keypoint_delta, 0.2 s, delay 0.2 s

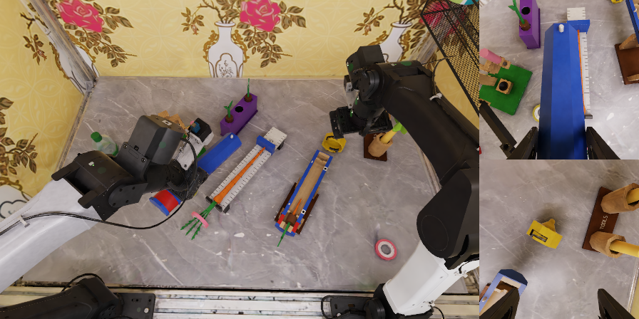R 280 568 398, 17 96 24, 98 -18 5, 75. L -109 526 267, 34 81 48, 78 4 -63, 48. Camera 726, -2 87 49, 100 2 0

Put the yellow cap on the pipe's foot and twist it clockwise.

R511517529478484538486513487 L567501509468480555535483496
